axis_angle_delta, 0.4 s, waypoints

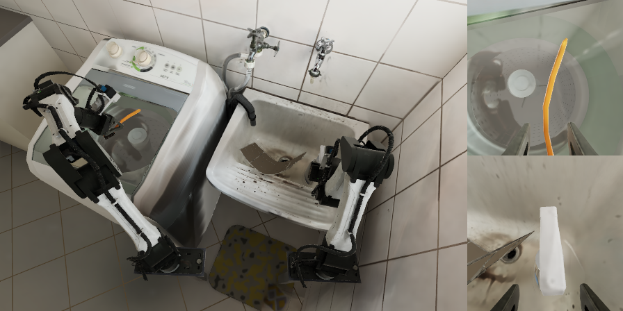R 388 -298 207, 78 -13 -61, -15 -99 2, 56. L 407 448 435, 42 -35 -83, -54 -84 8, 36. Camera -82 22 1140, 47 3 -88, 4 -100 -1

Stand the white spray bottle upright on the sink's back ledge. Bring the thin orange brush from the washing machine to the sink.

right position: 2.2 -0.4 0.4; rotation: -0.13 -0.99 0.00 5.7; gripper: 5.6
left position: 0.6 -0.3 -1.2; rotation: 0.85 0.49 0.17 3.3
